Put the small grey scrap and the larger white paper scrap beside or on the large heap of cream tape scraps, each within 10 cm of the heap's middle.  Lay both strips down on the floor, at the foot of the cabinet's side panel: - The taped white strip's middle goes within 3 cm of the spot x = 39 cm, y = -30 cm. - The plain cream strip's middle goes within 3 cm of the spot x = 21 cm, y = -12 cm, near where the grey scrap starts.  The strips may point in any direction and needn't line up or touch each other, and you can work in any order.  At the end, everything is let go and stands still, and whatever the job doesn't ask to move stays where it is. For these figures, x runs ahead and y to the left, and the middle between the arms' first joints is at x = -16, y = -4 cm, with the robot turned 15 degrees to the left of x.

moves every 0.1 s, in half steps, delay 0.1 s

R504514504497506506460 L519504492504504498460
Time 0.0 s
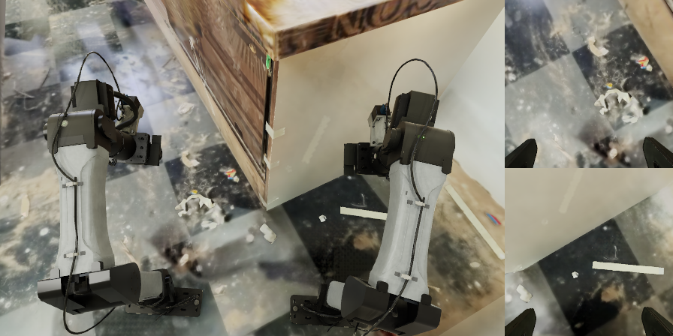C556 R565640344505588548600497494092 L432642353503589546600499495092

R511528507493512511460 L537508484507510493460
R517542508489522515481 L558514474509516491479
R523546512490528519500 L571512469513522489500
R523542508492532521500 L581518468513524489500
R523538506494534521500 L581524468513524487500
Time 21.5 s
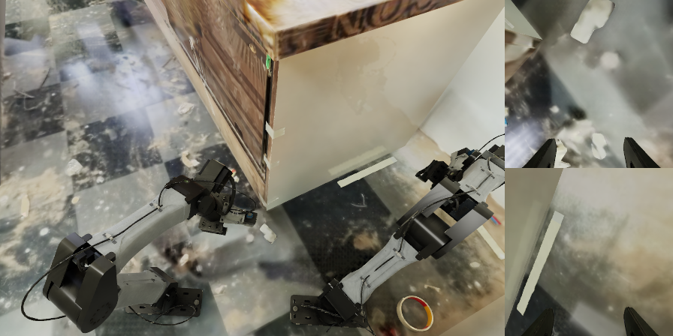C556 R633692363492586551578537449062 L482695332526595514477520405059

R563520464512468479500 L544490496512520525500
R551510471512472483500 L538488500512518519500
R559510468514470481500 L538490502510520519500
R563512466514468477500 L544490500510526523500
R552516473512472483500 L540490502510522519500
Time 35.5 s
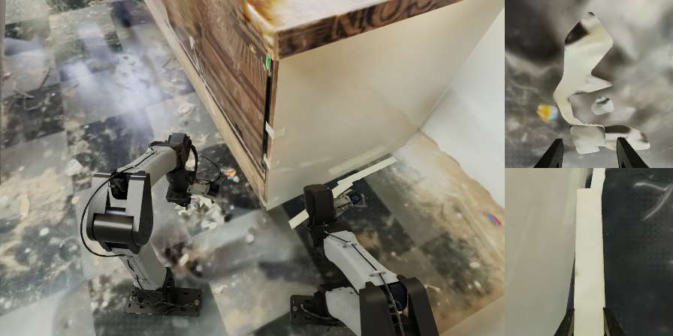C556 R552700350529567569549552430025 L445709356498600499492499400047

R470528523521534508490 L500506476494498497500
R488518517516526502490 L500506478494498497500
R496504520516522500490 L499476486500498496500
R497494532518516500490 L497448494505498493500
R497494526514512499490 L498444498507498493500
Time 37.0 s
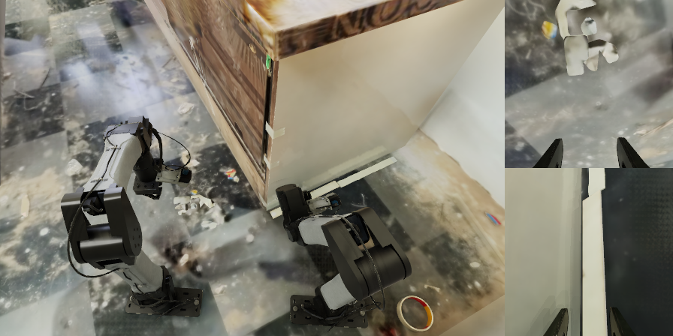C556 R544709358536561571535561429037 L427688352499600498504498400048

R499480494504502500500 L432452481500490498500
R508464479504502500500 L446464483500492498500
R517454464502502500500 L460476486
R517456470506502499500 L481490486
R518460476508504499500 L493496489
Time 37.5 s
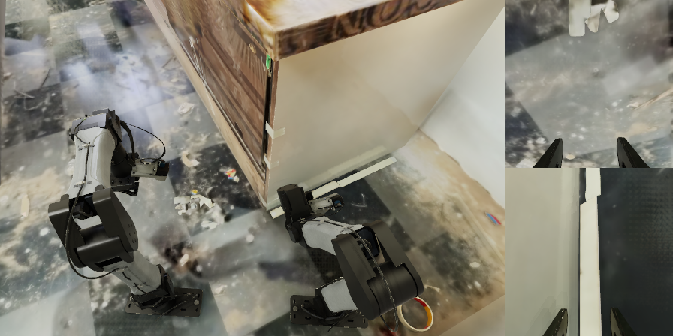C556 R545705355535563570536560428038 L415680350499600500511500401048

R517472472 L499498490
R517468472 L501498490
R516466478506504497500 L501498490
R514470483506502497500 L501500490
R513474487506502497500 L501498490
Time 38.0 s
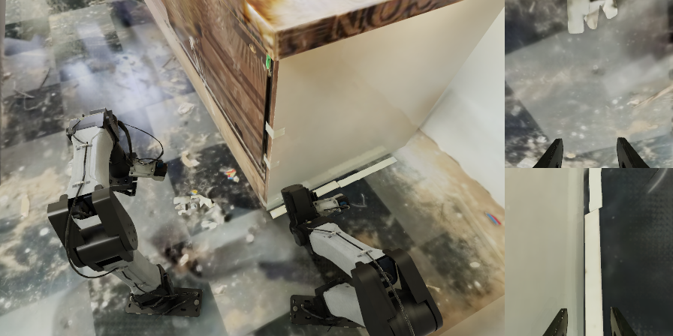C556 R546699352534563570536560429038 L414679350499600499510500401048

R513476489506504497500 L501498490
R515476488504504496500 L501500490
R515474488506504495500 L501500490
R513472493508504497500 L501500490
R512476497508504497500 L501500490
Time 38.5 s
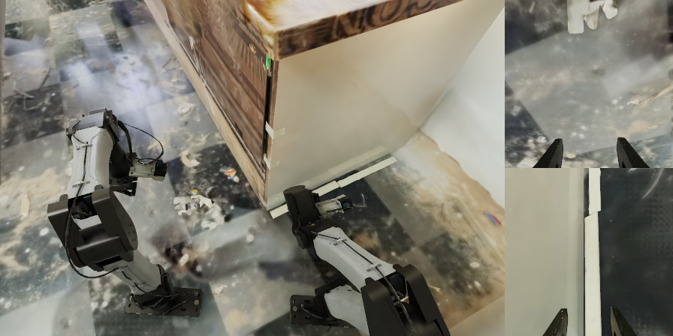C556 R547697349533563570536561429038 L414679350499600499510500400048

R512482499506504495500 L501500490
R512486499504504496500 L501500492
R512486499504504496500 L502500496
R512484499506504495500 L502500496
R512484501506504495500 L504500498
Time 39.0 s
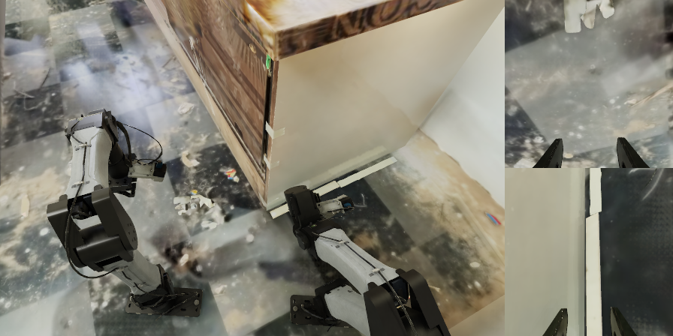C556 R547696349533563571536561429038 L414679349499600498511498401048

R512484501506506495500
R512484501506506495500 L504500498
R510484501506506497500 L504500498
R512484501506506497500 L504500498
R510484501506506497500 L504500498
R510484501506506497500 L504500498
R510482501508506495500
R510482501508506497500
R510482501508506497500
R510482501508506497500
R510482501508506497500
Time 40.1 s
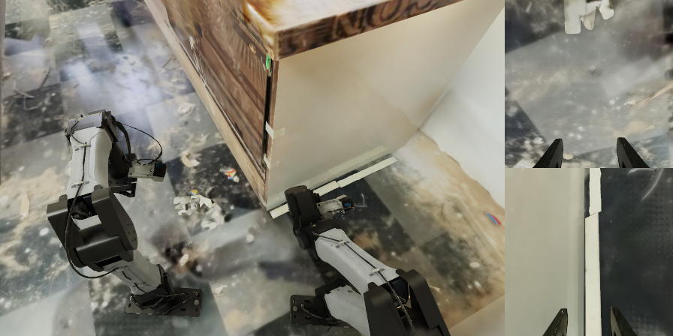C556 R547696349533563570536560429038 L414679349500600498511498401048

R510482501508506497500
R510486501506506495500
R510490501504504496500
R506494501
R504494502
